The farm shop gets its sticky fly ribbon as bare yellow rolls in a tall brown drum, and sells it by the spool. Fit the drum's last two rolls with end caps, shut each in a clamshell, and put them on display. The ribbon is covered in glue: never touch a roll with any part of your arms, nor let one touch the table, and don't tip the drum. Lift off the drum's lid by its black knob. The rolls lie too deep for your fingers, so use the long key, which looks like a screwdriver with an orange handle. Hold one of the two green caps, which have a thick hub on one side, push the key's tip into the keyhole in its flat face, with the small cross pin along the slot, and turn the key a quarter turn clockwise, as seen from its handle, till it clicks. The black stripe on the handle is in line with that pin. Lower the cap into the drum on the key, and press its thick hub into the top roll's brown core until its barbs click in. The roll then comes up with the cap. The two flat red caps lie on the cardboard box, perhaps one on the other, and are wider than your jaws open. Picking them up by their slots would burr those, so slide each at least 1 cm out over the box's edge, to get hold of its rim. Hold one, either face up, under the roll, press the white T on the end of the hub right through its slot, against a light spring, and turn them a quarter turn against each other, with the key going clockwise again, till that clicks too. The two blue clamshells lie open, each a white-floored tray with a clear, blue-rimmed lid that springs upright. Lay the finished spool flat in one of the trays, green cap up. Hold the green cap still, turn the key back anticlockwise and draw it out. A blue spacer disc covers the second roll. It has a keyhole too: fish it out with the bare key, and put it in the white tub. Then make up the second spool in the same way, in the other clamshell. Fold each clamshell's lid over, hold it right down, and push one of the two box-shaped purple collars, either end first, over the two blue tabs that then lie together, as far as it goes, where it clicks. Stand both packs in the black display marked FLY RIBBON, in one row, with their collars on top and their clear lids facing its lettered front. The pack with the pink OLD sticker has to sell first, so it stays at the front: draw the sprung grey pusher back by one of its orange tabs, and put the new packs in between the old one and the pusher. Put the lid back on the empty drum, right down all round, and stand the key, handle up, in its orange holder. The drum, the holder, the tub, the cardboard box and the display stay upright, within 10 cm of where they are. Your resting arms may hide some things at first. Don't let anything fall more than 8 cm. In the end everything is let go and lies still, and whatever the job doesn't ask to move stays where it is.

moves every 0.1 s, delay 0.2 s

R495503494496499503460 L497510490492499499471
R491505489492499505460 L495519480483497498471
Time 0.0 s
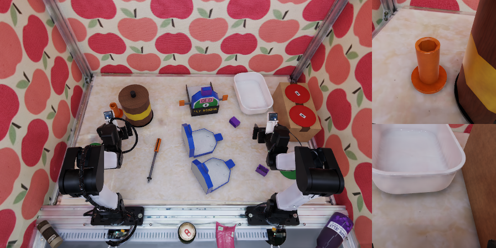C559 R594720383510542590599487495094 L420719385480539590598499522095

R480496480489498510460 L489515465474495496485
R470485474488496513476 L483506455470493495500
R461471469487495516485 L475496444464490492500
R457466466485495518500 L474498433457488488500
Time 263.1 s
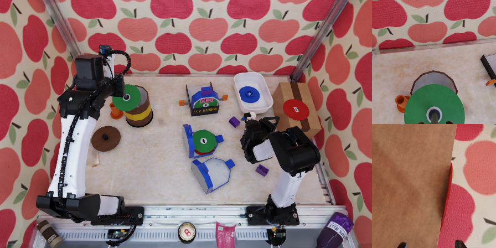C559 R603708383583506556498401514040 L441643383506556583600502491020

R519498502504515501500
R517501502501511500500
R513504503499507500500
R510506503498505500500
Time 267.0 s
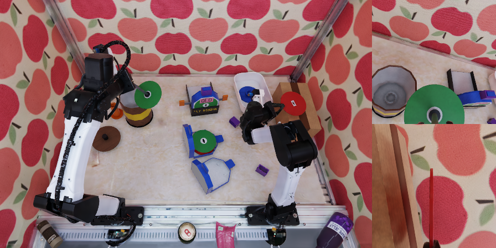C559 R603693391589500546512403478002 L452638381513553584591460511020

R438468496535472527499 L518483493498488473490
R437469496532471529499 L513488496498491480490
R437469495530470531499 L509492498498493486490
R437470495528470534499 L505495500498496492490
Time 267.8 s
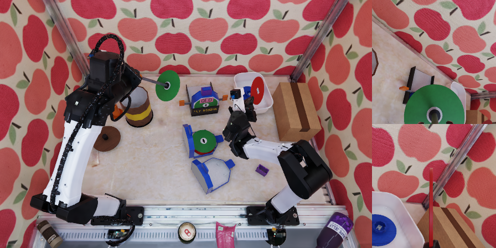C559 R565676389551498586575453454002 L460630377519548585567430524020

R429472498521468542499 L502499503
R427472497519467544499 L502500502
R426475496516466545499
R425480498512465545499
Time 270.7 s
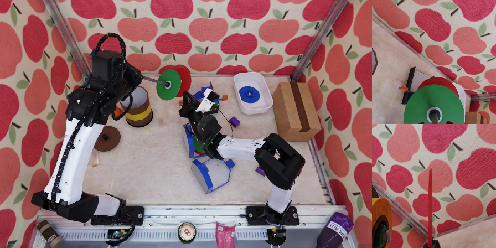C559 R499668389465483592561570536002 L461630378518549585566430526020

R503508486494499513498 L503507504498496497490
R505509488494500511499 L501508504498496498490
R506508489494501509499 L501509505498497498490
R506504490495501507499 L501509504498497498490
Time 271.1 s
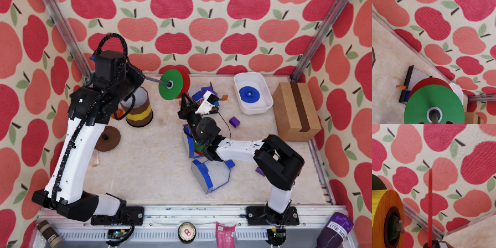C559 R498668386465482592553577535002 L462631378518550585564428528020

R506503491496501506499 L501509503498497499490
R505500492497501503499 L501509503
R505496493 L501510504
R505494493 L500509504
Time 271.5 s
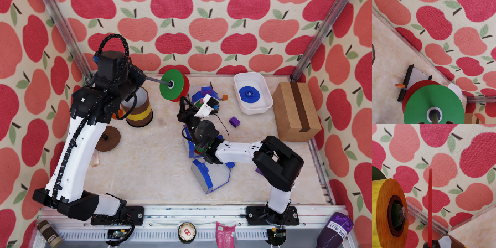C559 R497670384465484592549581533002 L463632378518550585562428530019

R505493493499501502499 L500507503
R505494495 L500504503
R506496496 L500504503
R506497497 L499504503
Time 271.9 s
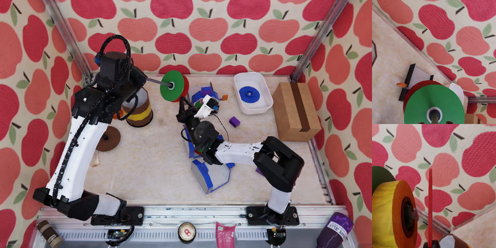C559 R496669383465483592548581533002 L463633378517551584562428531019

R506497497 L499503503
R506497497 L499501502
R506497497
R506498497
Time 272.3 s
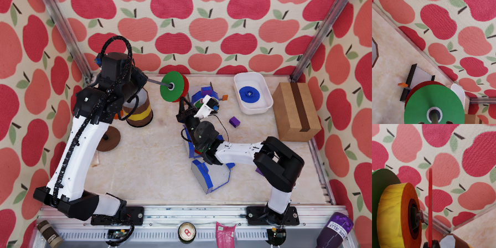C559 R496669383465483592548581533002 L463634379516552584562429532019

R504502498
R502506499
R500507500
R499506500
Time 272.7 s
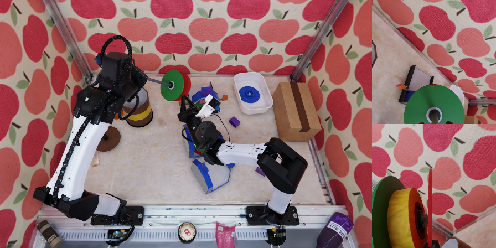C559 R498666382466482592546582533002 L463634379516551584562428532020

R499503500
hold
hold
hold
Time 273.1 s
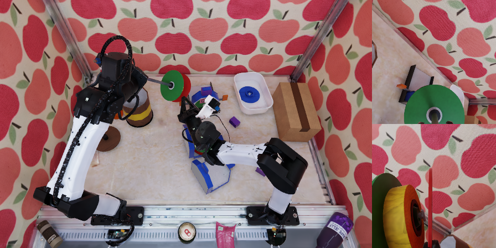C559 R498668382466484593547582532002 L463634379516551584562428532019

R499500501
R498500501501500499499
R497499501
R496498502
R496497501
R496496501
R496494501
R496493501
R497492500
R498491499
R499490499
R500490498
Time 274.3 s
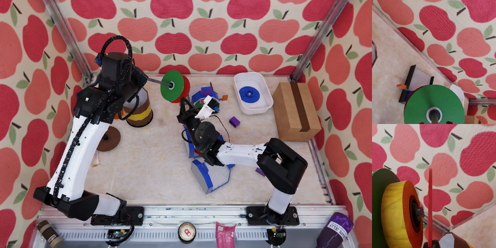C559 R497668381465485593548582531002 L463634379516551584562428532019

R500490498
R501490497
R501490496
R502490496
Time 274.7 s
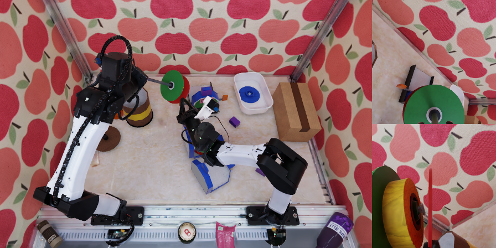C559 R497669381465485593548582531002 L463634379516551584562428532019

R501491498
R501493500
R501494502
R500493503
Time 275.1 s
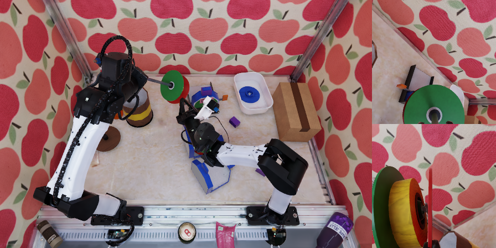C559 R496668380465485593548582531002 L463634379516551584562428532019

R500493504
R499493505
R499492506
R499491507
R499491506
R500490504
R500490503
R501490502
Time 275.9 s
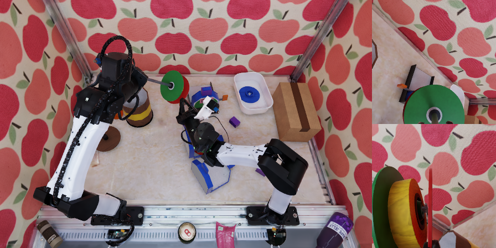C559 R496668380465485593548582531002 L463634379516551584562428532019

R501490502
R502489501
R502489502
R502489502
R502489502
R502489502
R502490501
R501491501
R501492501
R500494501
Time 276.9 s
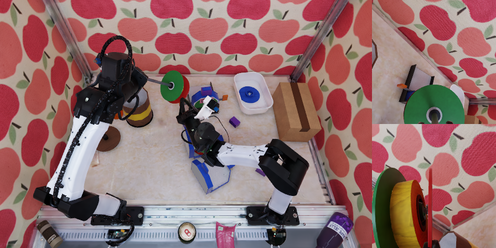C559 R497667380465485593548582531002 L463634379516551584562428532019

R500494501
R499496501
R499496500
R499497499
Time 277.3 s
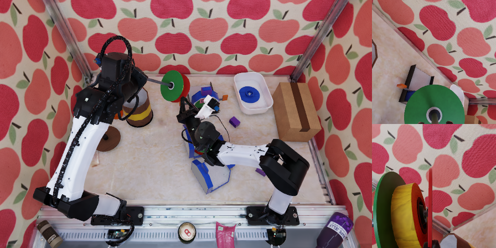C559 R497666381466484593549581532002 L463634379516551584562428532020

R498498499
R498498499
R499498499
R499498499
R499498499
R499498499
R499498499
R499498499
R499498499
R499498499
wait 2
R500500500499497499498
R499501499497496497498
R502497499497496497499
R504494498498496497499
